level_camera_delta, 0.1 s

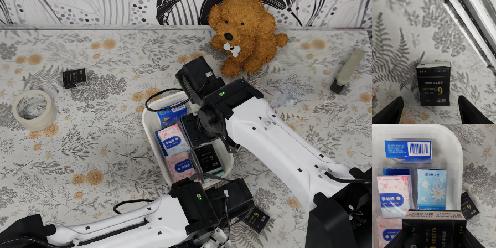R 35 700 330, -9 95 29, 92 -3 39, 56. L 27 762 102, 11 99 -9, -65 1 -76, 70. Camera 808, -1 90 44, 100 1 0

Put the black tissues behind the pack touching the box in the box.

R496502502497503495485 L499499495497501499501
